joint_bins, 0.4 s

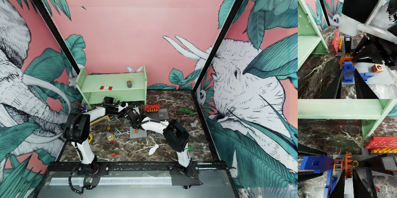R joints 53 113 78 -19 32 37, 362 34 96, 73 8 -68, 11 -99 0, 14. L joints -9 108 66 -16 62 56, 378 93 117, 11 -91 -39, -99 -12 0, 26. Camera -106 -46 891, 63 -2 -77, -1 -100 2

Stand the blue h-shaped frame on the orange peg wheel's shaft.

126 127 127 128 129 128 71 128 128 128 128 128 128 0
